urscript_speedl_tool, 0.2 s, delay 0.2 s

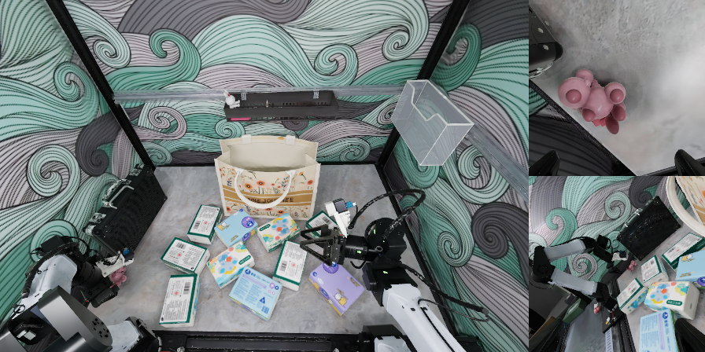R 85 536 272, -98 0 19, 13 72 68, 93. L -523 731 232, -14 98 13, 71 20 -68, 93. Camera 802, -3 73 68, 100 4 0

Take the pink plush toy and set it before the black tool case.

speedl(in_tool([0.000, 0.000, 0.000, 0.00, 0.00, 0.00]), a=5) # right
rq_move(0) # right
speedl(in_tool([0.037, 0.040, -0.092, -0.01, -0.01, -0.01]), a=5) # left
rq_move(1) # left
